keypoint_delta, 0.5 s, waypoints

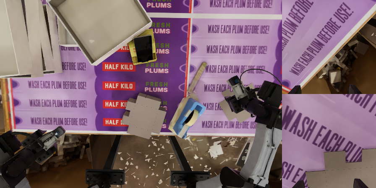R 410 764 -114, -6 99 14, 86 -2 50, 57. L -376 656 -273, -2 100 3, 60 4 -80, 56. Camera 846, -1 99 -14, 100 1 0

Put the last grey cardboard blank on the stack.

R506518516517504496505498498 L496513506508498490500503496
